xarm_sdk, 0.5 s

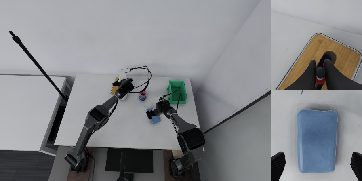R 316 -167 69, 19 7 -98, 37 -93 0, 88. L 542 93 129, 64 32 -70, 40 -92 -5, 11. Camera -87 -33 1006, 53 1 -85, 4 -100 2
right.set_servo_cartesian([316.1, -166.9, 69.4, 179.9, -11.8, 21.6])
right.set_gripper_position(842)
left.set_servo_cartesian([542.5, 92.9, 128.9, -175.5, -45.7, 20.2])
left.set_gripper_position(104)

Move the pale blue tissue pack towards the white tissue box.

right.set_servo_cartesian([317.8, -162.0, 56.8, 180.3, -11.8, 21.1])
right.set_gripper_position(850)
left.set_servo_cartesian([542.3, 97.0, 119.6, -179.2, -46.1, 25.4])
left.set_gripper_position(5)
